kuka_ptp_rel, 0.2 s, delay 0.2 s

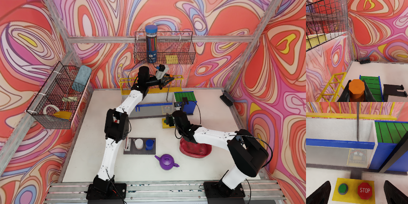R joints 40 96 51 14 27 16, 398 -69 148, 88 14 -46, 16 -99 0, 79. L joints -22 136 125 12 54 6, 545 -56 318, 25 -97 0, -96 -25 -11, 17. Camera -118 65 891, 64 -1 -77, -1 -100 0

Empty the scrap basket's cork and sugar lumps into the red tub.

R: PTP_REL {A1 0.00, A2 0.00, A3 0.00, A4 -0.08, A5 0.00, A6 0.00}
R: GRIP(79.3)
L: PTP_REL {A1 0.00, A2 0.18, A3 -1.71, A4 1.96, A5 0.00, A6 0.00}
L: GRIP(0.0)
